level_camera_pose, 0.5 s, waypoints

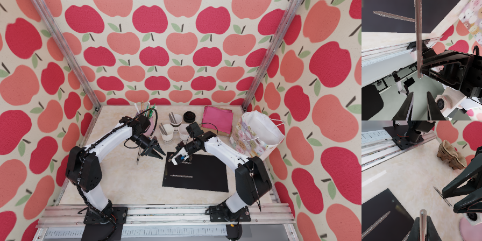R -37 724 334, -81 53 -24, -53 -51 67, 7. L -81 692 335, 78 48 -40, 62 -55 56, 17. Camera 890, 1 78 63, 100 -1 0
R491681333419553476447449567007 L480673334578548460562445556017

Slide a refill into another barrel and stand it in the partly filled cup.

R498665355420559510491472596000 L448688349553584487579456543018
